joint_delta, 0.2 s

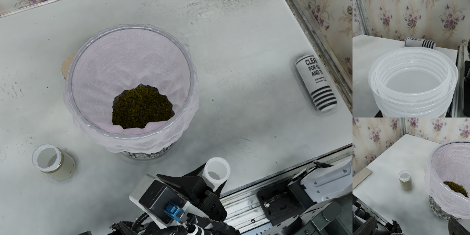R joints 103 84 98 -69 56 53, 63 29 373, 74 50 -45, 54 -84 -5, 73. L joints -86 108 24 78 -23 -1, 95 -106 119, 46 -88 -10, -89 -46 -2, 49. Camera 13 9 835, 31 -12 -94, -35 -94 0

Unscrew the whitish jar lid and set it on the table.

R500500500500500500499 L500509512496496499458
